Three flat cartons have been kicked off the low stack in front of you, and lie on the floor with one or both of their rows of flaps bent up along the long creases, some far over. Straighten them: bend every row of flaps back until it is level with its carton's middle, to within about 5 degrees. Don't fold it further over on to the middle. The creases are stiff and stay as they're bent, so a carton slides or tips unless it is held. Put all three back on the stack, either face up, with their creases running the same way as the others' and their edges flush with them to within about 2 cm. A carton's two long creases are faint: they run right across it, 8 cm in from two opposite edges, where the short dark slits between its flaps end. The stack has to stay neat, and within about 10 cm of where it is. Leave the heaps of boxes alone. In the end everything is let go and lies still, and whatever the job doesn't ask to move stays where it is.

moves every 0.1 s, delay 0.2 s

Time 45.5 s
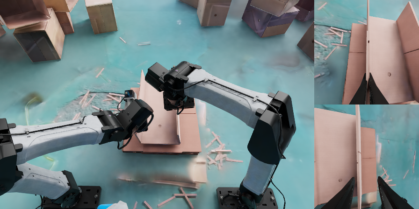C555 R528652355522589540597477497052 L485665347513574566599484499005

R488502503500501500500 L498491491504500498495
R490503503 L497491491504500498495
R490503504 L497491491504500498495
R489503504501501500500 L498491492504500498495
R491503503 L497491494504499498495
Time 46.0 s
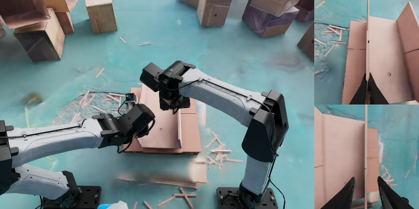C555 R524651355521589541598478498052 L487664343515574566599484496005

R494503502 L496492496503499498495
R496503504 L494493498503498499495
R497503505 L494493498503498499495
R497503505 L494493498503498498495
R497503504 L494492498504498498495
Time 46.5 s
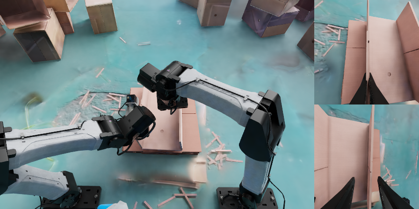C555 R522651355520589541598478498052 L487664342515574566599484495005

R498502503 L495493499503498498495
R500501502 L498495500
R500499502
hold
hold
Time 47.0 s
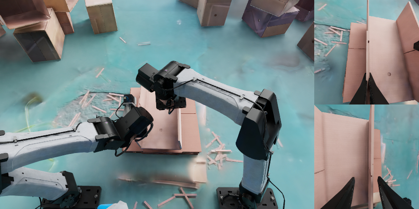C555 R521652356521589541598479497052 L486662342516571568598482497005

hold
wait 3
R496510510502498503500 L503507502499501500496
R492520521504497506500 L506514504498502499495
R493521521504497506500 L507514504
R499527522503498505495 L505517504497501500495
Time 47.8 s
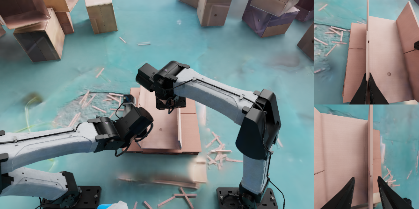C555 R520654357520588542598479497052 L486663342515571568598482497005

R504532522502498504495 L502516504497501501495
R507536520500498503500 L500516504496500501496
R511536514498499501486 L500513503497501501495
R513534508496500499486 L502508502
R508525503496500500460 L503504502
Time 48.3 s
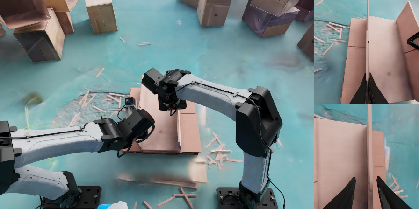C555 R524665364520588544598480496042 L486669343513574566599484498005

R504515501497499501466 L503504502
R500508500498499502485 L504504502
R501506500 L503504502
R501506500 L503503501
R501506500 L502503501
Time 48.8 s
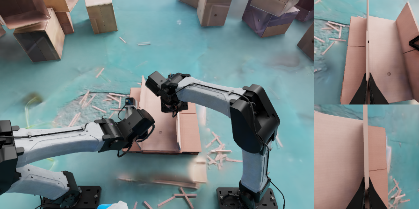C555 R526670364521588542598478496005 L486669343514574566599483498005

R494503502500498510496 L506502502499502493496
R487500504501496518496 L510500502500503486496
R489498503501496525496 L509501502500503481496
R492496503501496530496 L508501502500503478496
R493495504501496533496 L508500501500503478496
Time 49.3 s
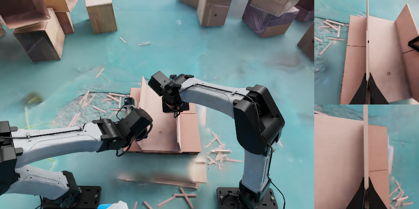C555 R527671364513590542599487497005 L485669343519573565597477497005

R493494503501495535496 L508500501500503478495
R493494503501495535496 L508499501500503477495
R494493503502495535496 L508499501501504477495
R494492503502495534496 L508498501501504477495
R494492503503494534496 L509497501501504477495
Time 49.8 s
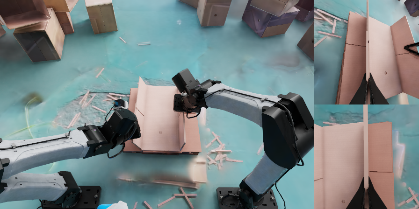C555 R531671364481588543597522497005 L483671343535568565590456497005

R495491503503494533496 L509495502502504477495
R495490503504494533496 L509493502503504476495
R495490503504494532496 L509491502503504476495
R495488502505495532496 L509489501504504476495
R495488502506495532496 L509487501505504477495
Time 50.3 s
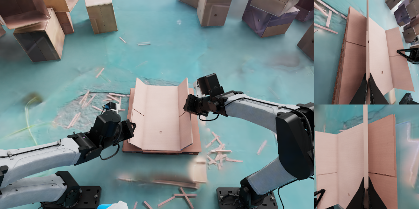C555 R535673365451575544584555498005 L480672344550558564577436498005

R496486502506495531496 L509484502506504476495
R496486503507495531496 L508482503507504476495
R496485504507494531496 L507481503507503476495
R498491502506495529496 L504485502506502479495
R500496500504496527496 L502489502505502481495
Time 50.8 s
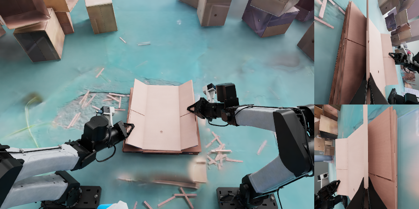C555 R539675364430555546561579499005 L479674344562545564560420498005

R501503496500497518518 L500501497500502489518
R502510492496498509518 L498513492495502497518
R502514489494499502514 L497522488492503503513
R503512485492496494507 L495522484490506509507
R507516480488494486507 L491526479486510516506
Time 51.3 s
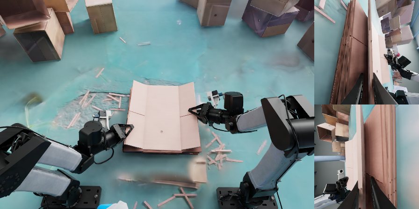C555 R540679364421541545545589498023 L477677344567539563551414499023

R511512480486491479505 L489521479484514523505
R514509478485491475500 L488516480482516526500
R516506479485491472505 L486515480480516528500
R517503480485491471500 L483515477478515529500
R516500483486491471500 L483513476478513528505
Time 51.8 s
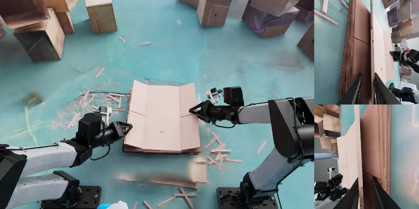C555 R543679363428560535562578494031 L475676344563556554567425498029

R516498485488492471500 L483509478479512527505
R515498486488493472500 L483508480480510527505
R514498487488493472500 L484505483481509527500
R512498489487494473505 L485503483481508527500
R511497489487494473505 L485502483481507528500
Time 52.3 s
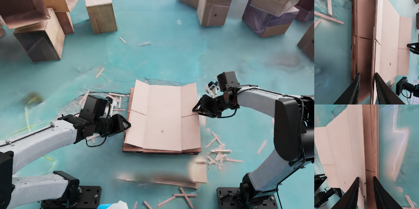C555 R547677362450584522585553492033 L472675344550580534585447500036

R510496489487495474500 L484500483480506528500
R509495489487495474500 L484499482480506528500
R508494491488496474500 L484498483481505527500
R506493493489496475500 L485496484482505527500
R506501496491497478500 L486501488484504525500
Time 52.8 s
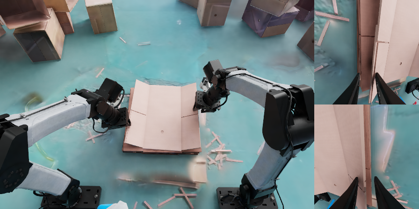C555 R549675363477597508597523493037 L472674345526595515596474500036

R507509499492498481500 L487505492486504523500
R509523495492499486500 L483519491488503518500
R511536493493499490500 L479532490491502515500
R512542489492500492500 L477537486492501513500
R512544487491500493500 L478538483491500511500
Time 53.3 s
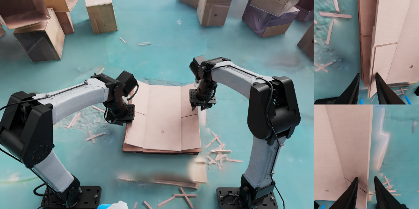C555 R549676364495600501600505497037 L472676346509600503600491497036

R510539485491500494500 L478533479490500511500
R510534481490500495500 L477529476489500511500
R510533480490500494500 L477526475489500511500
R510533480489500494500 L477525475489500511500
R510532481490500494500 L477524475489500512500
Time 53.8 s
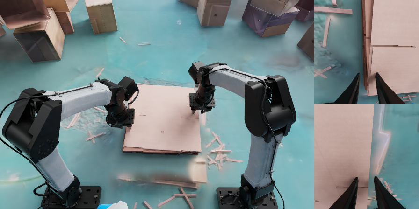C555 R550682364497600501600503497037 L470682346507600502600493497036

R510532481490500494500 L477524475489500512500
R507517483491500497500 L482508477490500509500
R503501485493500499500 L486493479491501506500
R499482491498500502500 L489471487497502502500
R495461499503499505500 L491450495503502498500
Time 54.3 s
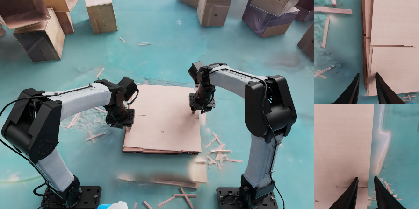C555 R550682364497600501600503497037 L470682346507600502600493496036

R505446490508499507506 L478434498509502495509
R513432482515499509506 L467427499514502493509
R525431467516499509508 L456433492514501494511
R530439457514499508506 L454441487512501495506
R525456461510499507508 L466459485507501497506
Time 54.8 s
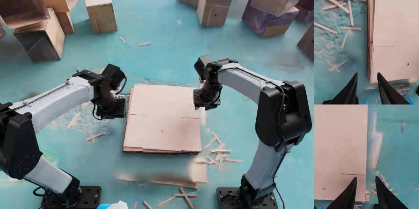C555 R556663358492598516600509497045 L459658350515596522599486496049

R518470467506498505505 L479474486503501498500
R511479475504498504500 L490484487500501499500
R507484480502498504500 L494486489500501498500
R506485482502498504500 L494485491501500498500
R503487486502498504500 L496485491
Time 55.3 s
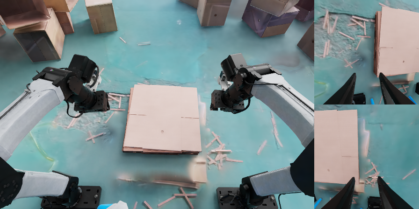C555 R564654349489596524599512496051 L451651349516594529599484497053

R502488487502498504500 L499487491
R501489489502499504500 L501489490
R502488490503499504500 L501490490
R502487490504500504500 L501490490
R502487490504500503500 L501490491
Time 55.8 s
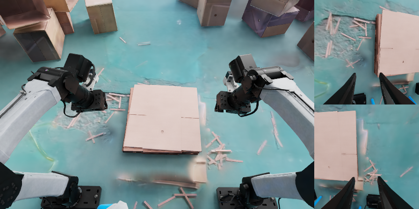C555 R566651346488596527599514496051 L450650350516594530599484497053

R501488491503500503500 L501492492
R500491493502499503500 L500495494
R499493494501499503500 L500499496
R498494494501499503500
R496494494501498503500
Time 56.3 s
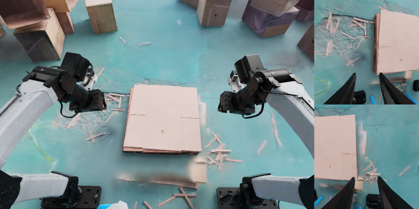C555 R568649345488595530599514495051 L450647347517594530598483497053

R496494494501498503500
R496494495501498503500
R497495495501499502500
R498497497
R499499499
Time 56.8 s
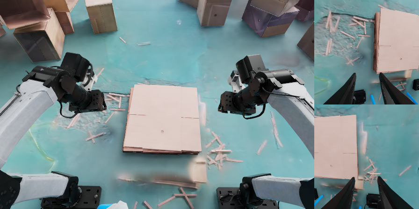C555 R567647344486594531599516496051 L450647347518594529598483497053

hold
hold
hold
R498503503500492499500
R497505505501485497500
R495509508500478495507
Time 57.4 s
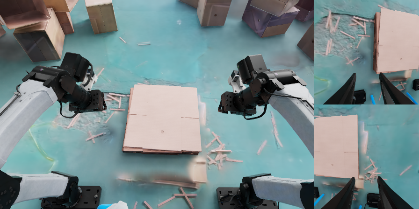C555 R567647343485594531599517498051 L450647347518594529598483497053

R494513511500475494507
R494515513500473493507
R494513515501472494500
R493512515501472494500
R493511516501472494500
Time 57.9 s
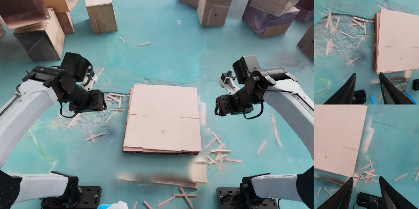C555 R566653345484596522596510528060 L450647347518594530598483497053

R492510518502472494505
R492509518502472495506
R491510517502472494506
R491510516501472494500
R491510516501472494500
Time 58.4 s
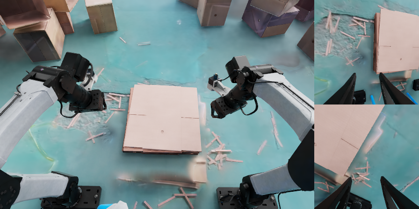C555 R564659349485598515584505554066 L450647347518594530598483497053

R492511516501472494500
R493512516500472493506
R493512515500471492506
R494513515500471492506
R495513514500472492500
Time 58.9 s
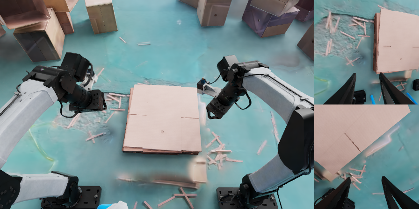C555 R561664354488599507559501581073 L450647347518594530598483497053

R495513514500472492505
R495513514500472492500
R494514514499472492500
R495514513499472492500
R495515513498474493505
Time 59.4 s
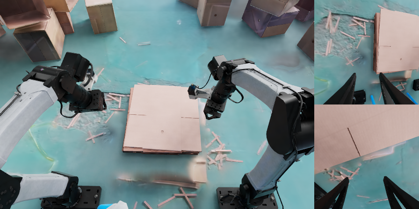C555 R559669358493600503533499594078 L450647347518594530598483497053

R495514511498475493505
R494512512500481494500
R493510512501486496500
R494515511502492497500
R495522511502497499500
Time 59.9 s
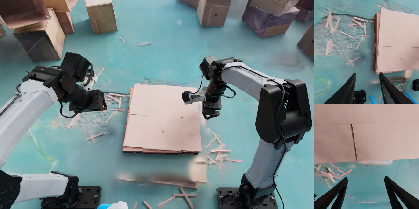C555 R557674362498600501507499600082 L450647347518594530598483497053

R495528505500499498500
R495532498497500498500
R490525494496500497500
R487516494496500497500
R484509496497500498500
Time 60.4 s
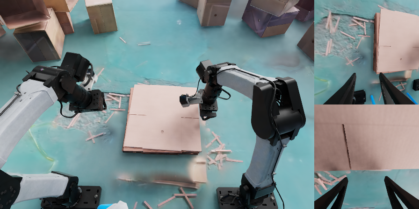C555 R555681364499600502504498600082 L450647347518594530598483497053

R484507498
R487506499
R489506498
R492506497
R493506497
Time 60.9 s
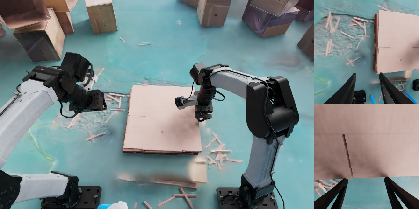C555 R552682364501600502504498600082 L450647347518594530598483497053

R503498491495498499500
R515489484492496498500
R526470481491496498500
R536451481492497498500
R539435490497499500500
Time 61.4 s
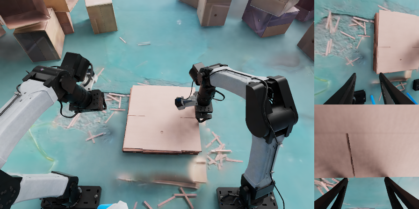C555 R553681361502600496502504600082 L450647347518594530598483497053

R538428493
R530439498503499501500
R523454501503500501500
R515474496
R510484494
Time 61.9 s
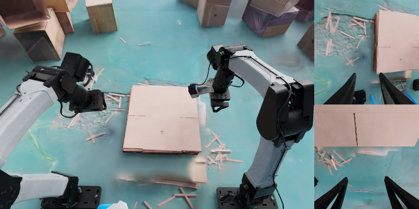C555 R564660364501600499504501600082 L450647347518594530598483497053

R507491492
R506491493
R506492495
R505492496
R503492498
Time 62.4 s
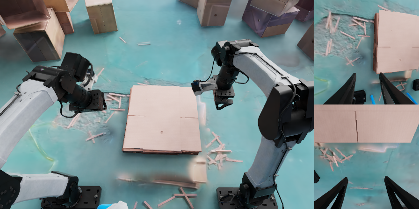C555 R566658363501600498503502600082 L450647347518594530598483497053

R501495499
R500498500
hold
hold
hold
